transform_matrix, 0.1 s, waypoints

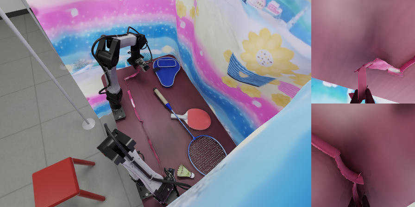R 93 -363 18, 16 -7 -99, 78 -60 16, 6. L 213 442 91, -6 9 -99, -88 -47 2, 6. Camera 17 -389 956, 20 49 -85, 92 -39 0
right matrix: 0.606 0.780 0.157 0.093 0.794 -0.604 -0.067 -0.363 0.043 0.165 -0.985 0.018; gripper: 0.006
left matrix: 0.462 -0.884 -0.064 0.213 -0.880 -0.466 0.086 0.442 -0.106 0.017 -0.994 0.091; gripper: 0.006

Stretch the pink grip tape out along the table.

right matrix: 0.609 0.779 0.150 0.094 0.792 -0.608 -0.055 -0.363 0.049 0.152 -0.987 0.017; gripper: 0.000
left matrix: 0.374 -0.921 -0.115 0.237 -0.908 -0.388 0.159 0.468 -0.191 0.045 -0.981 0.074; gripper: 0.004
